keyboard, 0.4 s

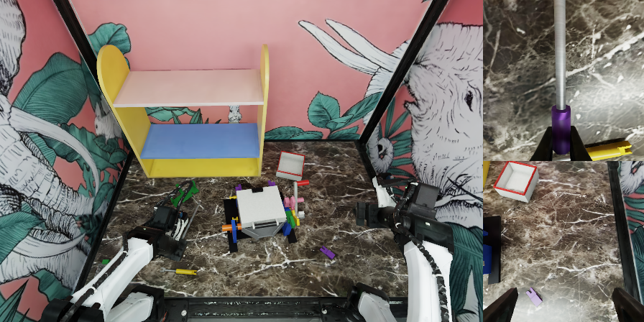R 389 657 353, 0 77 64, 100 0 0, 92. L -228 833 297, 5 97 24, 95 2 -30, 15. Camera 878, 0 77 64, 100 0 0

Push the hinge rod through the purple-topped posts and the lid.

L> x15
